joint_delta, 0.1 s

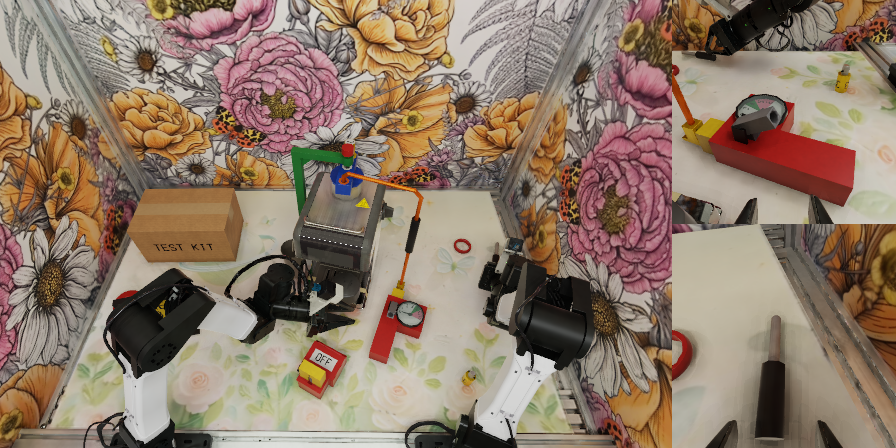R joints -22 113 39 43 -3 -2, 425 -474 39, 82 -29 -50, -33 -94 1, 44. L joints -39 114 45 45 49 18, 260 -70 95, -1 -97 -25, -100 1 0, 30. Camera -124 -52 883, 64 1 -77, 1 -100 -1

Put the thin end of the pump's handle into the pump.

R503516513502500501501 L500500500499500500501
